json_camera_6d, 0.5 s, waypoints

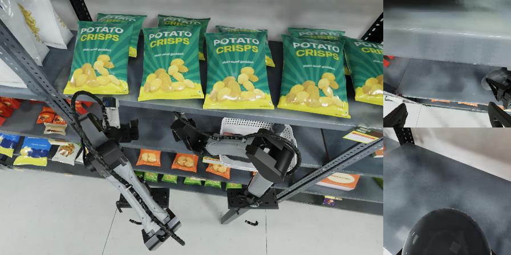R -55 -20 927, -32 -43 84, 92 -36 16, 57. L -238 -20 712, 2 -45 89, 100 1 -2, 93. Camera 928, 0 -50 -86
{"right": {"position": [-0.055, -0.020, 0.927], "rotation": [-0.232, -0.826, -0.513, 0.919, -0.360, 0.164], "gripper": 0.057}, "left": {"position": [-0.238, -0.020, 0.712], "rotation": [-0.005, -0.894, -0.447, 1.000, 0.006, -0.024], "gripper": 0.093}}

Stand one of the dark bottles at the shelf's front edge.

{"right": {"position": [-0.256, -0.055, 0.984], "rotation": [-0.343, -0.734, -0.586, 0.700, -0.615, 0.362], "gripper": 0.039}, "left": {"position": [-0.238, -0.020, 0.712], "rotation": [-0.005, -0.894, -0.448, 1.000, 0.007, -0.024], "gripper": 0.093}}
